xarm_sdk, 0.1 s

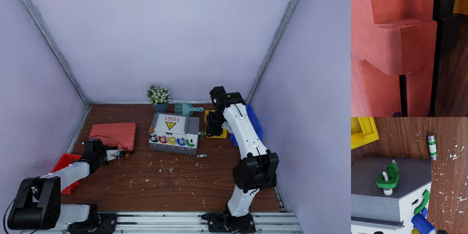R 343 -222 224, 16 14 -98, -98 15 -13, 45. L 333 315 49, 69 4 -72, -72 -3 -69, 22. Camera -117 -69 877, 64 1 -77, 0 -100 -1
right.set_servo_cartesian([343.1, -222.4, 224.3, -172.2, 9.4, -97.4])
right.set_gripper_position(426)
left.set_servo_cartesian([332.6, 314.8, 49.1, -136.4, 0.4, -86.9])
left.set_gripper_position(202)

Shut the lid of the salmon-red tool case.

right.set_servo_cartesian([343.1, -222.4, 224.4, -172.1, 9.4, -97.4])
right.set_gripper_position(433)
left.set_servo_cartesian([334.7, 314.1, 52.3, -135.6, 0.1, -86.9])
left.set_gripper_position(200)
